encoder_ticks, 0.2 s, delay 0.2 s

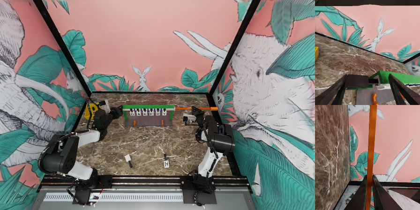R joints -13 108 34 74 -31 -90, 455 -324 159, 96 30 -1, 1 0 100, 13. L joints -12 89 34 40 4 -29, 434 226 174, 95 -22 -24, -8 -87 48, 90. Camera -118 -55 897, 63 -1 -78, 0 -100 1
1903,3274,2438,2886,1698,1024,13,1909,3058,2440,2508,2094,1723,90

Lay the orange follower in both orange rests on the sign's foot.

1903,3274,2438,2885,1698,1025,12,1871,3066,2452,2510,2077,1714,91
